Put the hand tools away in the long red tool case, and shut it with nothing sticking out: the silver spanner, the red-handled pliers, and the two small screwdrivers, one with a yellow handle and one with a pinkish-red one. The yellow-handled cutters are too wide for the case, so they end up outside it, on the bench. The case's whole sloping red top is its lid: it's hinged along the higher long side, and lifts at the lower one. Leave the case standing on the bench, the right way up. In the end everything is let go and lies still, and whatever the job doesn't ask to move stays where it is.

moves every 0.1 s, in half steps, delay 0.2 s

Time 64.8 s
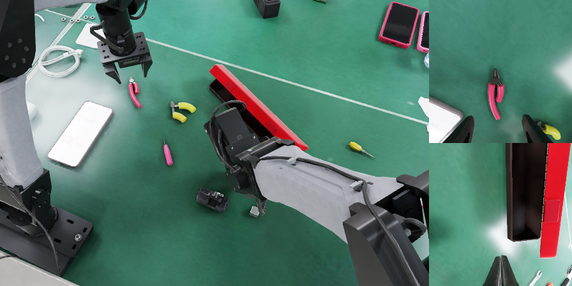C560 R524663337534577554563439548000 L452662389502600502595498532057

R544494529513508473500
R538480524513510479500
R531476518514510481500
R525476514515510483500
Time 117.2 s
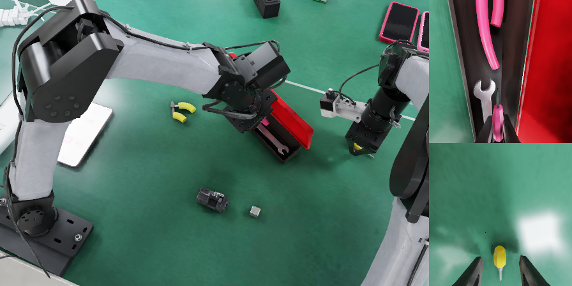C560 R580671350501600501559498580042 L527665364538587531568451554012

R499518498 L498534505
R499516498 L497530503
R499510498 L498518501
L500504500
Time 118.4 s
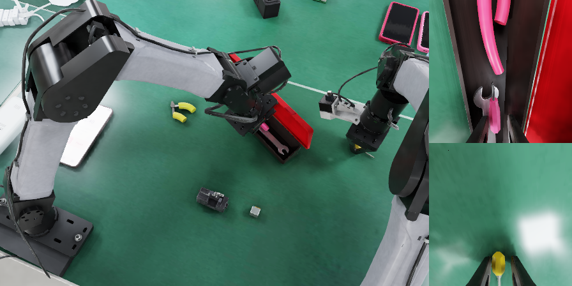C560 R581673350502600501559498581018 L528669364538588530569452554023

R498502494496500502486 L485478491
R498500494496500502487 L468454485502506504500
R498498494496500502487 L452430477502510506500
R498484494496500502487 L415420483511534517506
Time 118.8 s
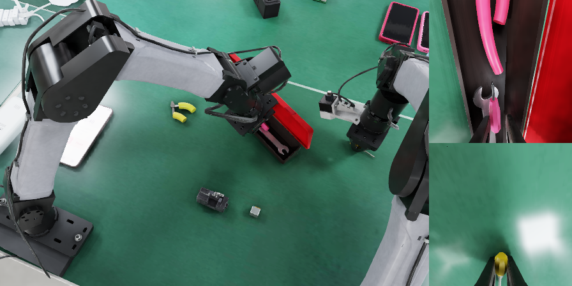C560 R581673350502600501559498581013 L527669364538588530570452553020

R498470494 L389424491518556529506
R487434495498502501490 L367446502522576538509
R478398500504504498490 L357464504524586544506
R460364501510508494490 L355472499523596547509
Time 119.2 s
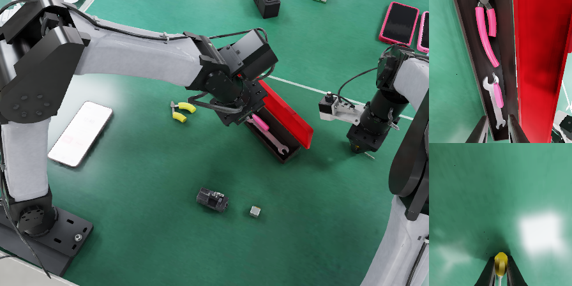C560 R580673348501600498559502581013 L516656365538587530581453534027

R436334502515512490490 L356470492523602545506
R409322500522516485490 L360464490521606541509
R397324501527520482490 L360464490518608540506
R381360490529526482490 L361466488516608539508
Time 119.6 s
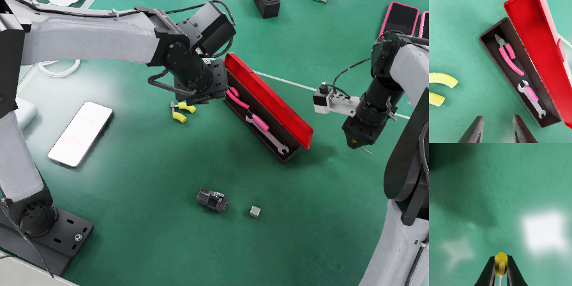C560 R571659349503600498559500581013 L496651369533591526594468491038

R375392486527532482490 L361470483513610538505
R371426486529536482490 L361472477512612536506
R370450484528538480490 L361472472511614532500
R380480491532540478490 L366470473509614527500
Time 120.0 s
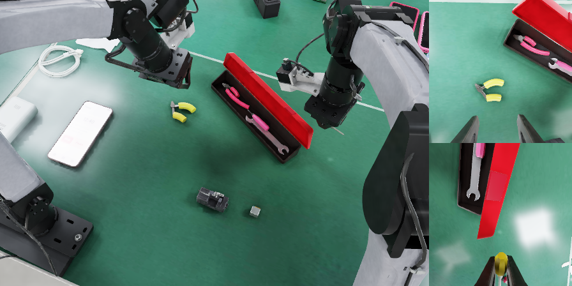C560 R548646348511599507562488577013 L476645373529593522583487446047

R388496507537542480490 L371468470505612524500
R444530532539540484490 L405470468502594516500
R494562554539536489490 L438468469502578510500
R528570558531530492490 L472470468499554503500
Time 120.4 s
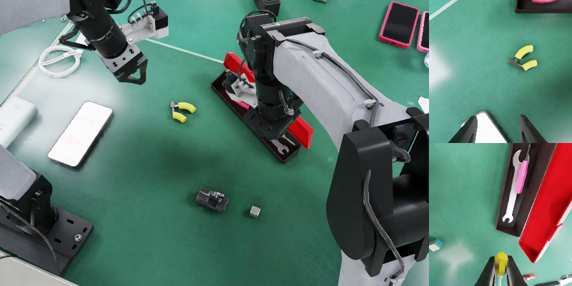C560 R526649343522597512567476570013 L455642375525596514551499414049

R534556557527524493490 L488474470497534499500
R521514556527516498490 L495478472497518497500
R510488550526512500490 L498480475497510497500
R505480539522510500490 L499480477497504497500
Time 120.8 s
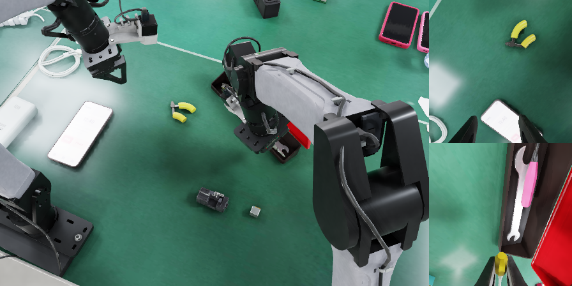C560 R530662346528595513572470563013 L451641374525596510531502405049

R507480532520510501490 L499480477495502498500
R508480529517508500490 L499482481
R508480529517508500490 L499488487
R505482524515508500490 L499496492
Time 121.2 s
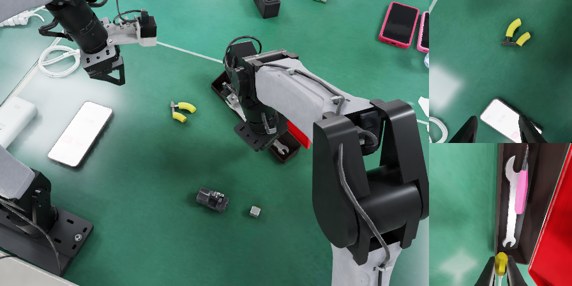C560 R530662347528595515572468561013 L451639372526596508529501404049

R503482518511506500490 L498500496
R501484513509504501490
R499486509
R499486507
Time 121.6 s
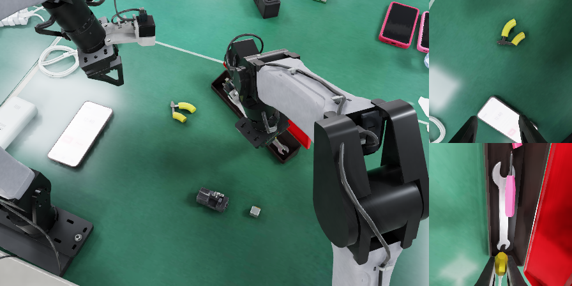C560 R531662350530594519574465558013 L451639371526596507529499404049

R500488504
R499488503
R499488503
R499488503
R499488503
R499488503
R499490503
R498492501
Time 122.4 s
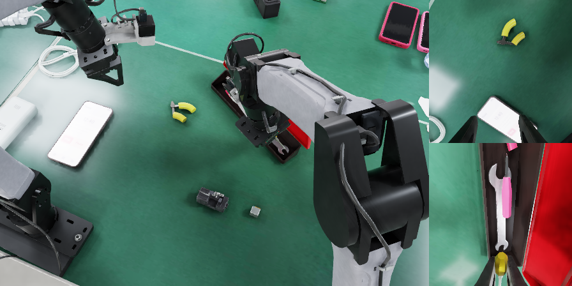C560 R531661350530593520574464557013 L451639371526596507529499404049

hold
hold
hold
hold
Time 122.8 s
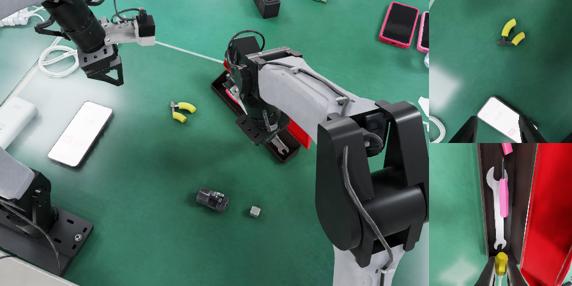C560 R531660351529593521575464556013 L451639371526596507529499404049

R503512501
R506522504498498501490
R512538508
R515554511
R516566507495496498490
R513576499490494497490
R510580494488494496490
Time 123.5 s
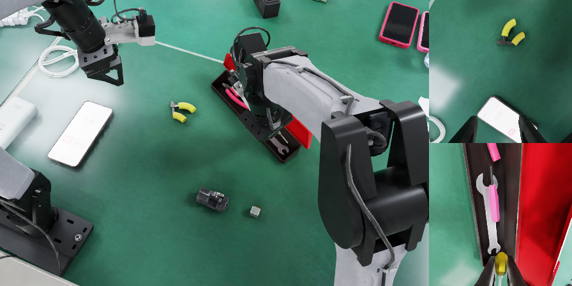C560 R533660354528593525576462553013 L451639371526596507529499404049

R509580490486494497490
R507574486484496498490
R504568483484496498490
R501562482484496498490
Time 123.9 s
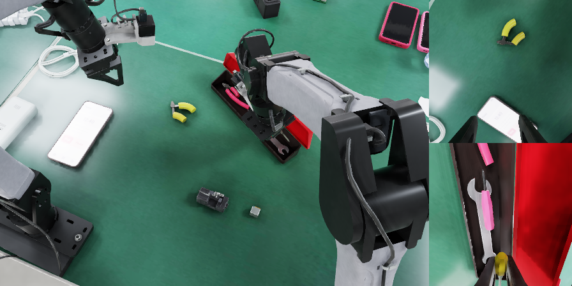C560 R534663356528592526575462554013 L451639371526596507529499404049

R501560480484496498490
R500562478484496498490
R500560478484496498490
R500554478486496497490
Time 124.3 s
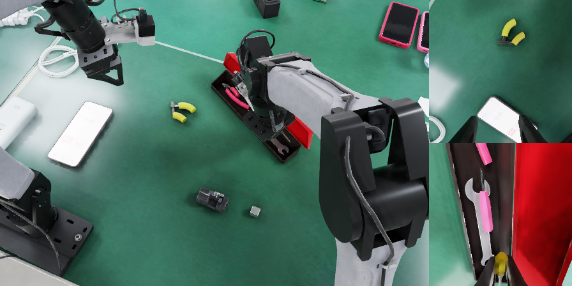C560 R534664356528592526575462554013 L451639371526596507529499404049

R498536486489498500490
R496512495
R496500502
R496496502
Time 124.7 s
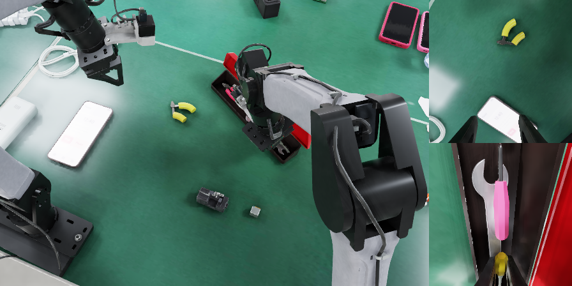C560 R535671353530593520574464558013 L451639371526596507529499404049

R498496501
R498496501
R500496500
R501496502
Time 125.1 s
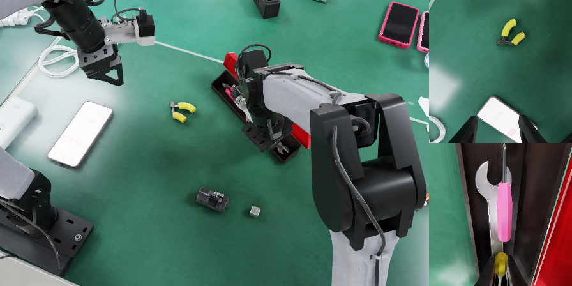C560 R535671353529594520574465558013 L451639371526596507529499404049

R501496502
R501496502
hold
R501496502
R501496502502500499514
R501496502
R500496500502500499506
R500496500502500499495
R495484498
R491470493
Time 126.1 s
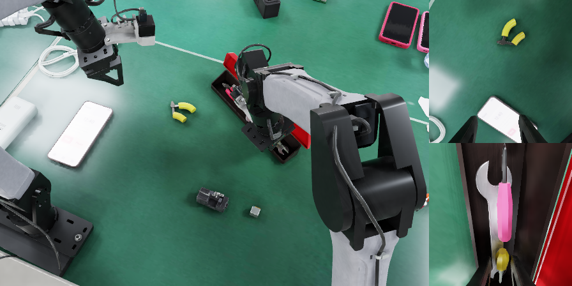C560 R535671353529594520574465558021 L451639371526596507529499404049

R482440488
R476408484
R478366483504502500486
R481336484504502500486
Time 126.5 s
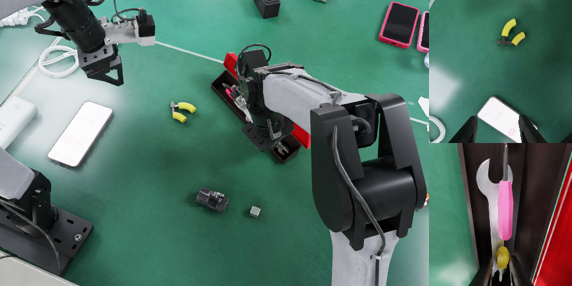C560 R534669353529594519574466558021 L451639371526596507529499404049

R493356483502502499486
R503390475497504497494
R505442465492502497500
R505470465491502495500
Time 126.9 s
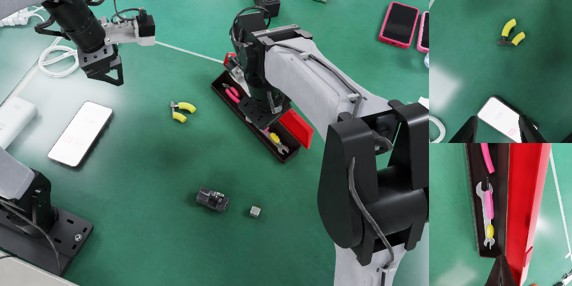C560 R531648355527593525574464556000 L451639371526596507529499404049

R502478473494502496500
R501478480
R498476486
R498476490
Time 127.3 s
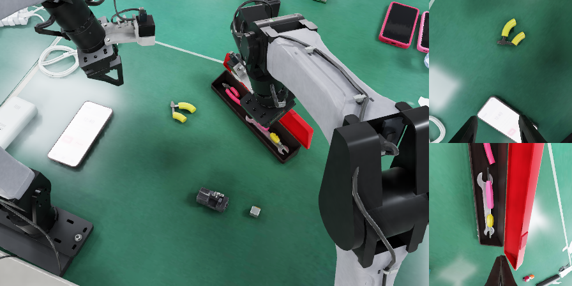C560 R532647352528594520574465558000 L451639371526596507529499404049

R497476493
R498478496
R502484499
R503492501
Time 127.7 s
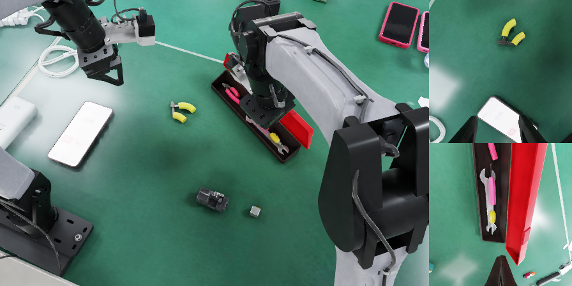C560 R531645351528594520574465558000 L451639371526596507529499404049

hold
R503504501
hold
hold
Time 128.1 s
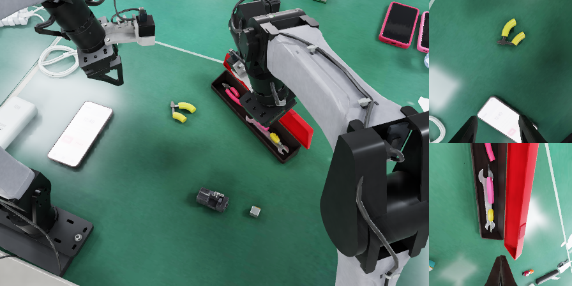C560 R531643351529593521574464557000 L451639371526596507529499404049

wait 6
R501504513502500516500
R499502524505498533500
R507500534503494550500
R520492544504490563500
R541506548496488560500
R552520554490486554500
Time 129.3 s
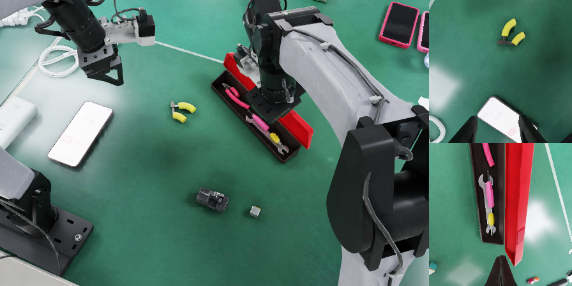C560 R535644354515597519580477556000 L451639371526596507529499404049

R547522567498484538500
R542544565496484523500
R518582534493484514500
R504602524496486510500
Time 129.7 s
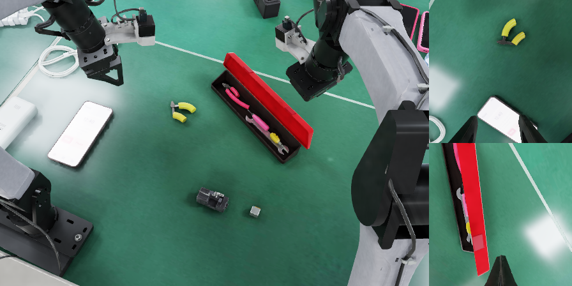C560 R549643365499597523583488554000 L451639371526596507529499404049

R472602501499486509500
R452596489501488508500
R444560480503490507500
R439510482507492506500
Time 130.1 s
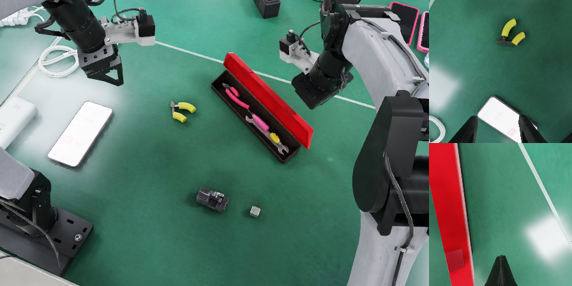C560 R549657363497598517581492558000 L451639371526596507529499404049

R442478489511496506500
R446470485511500506500
R451490481509502505500
R454506478506502504500
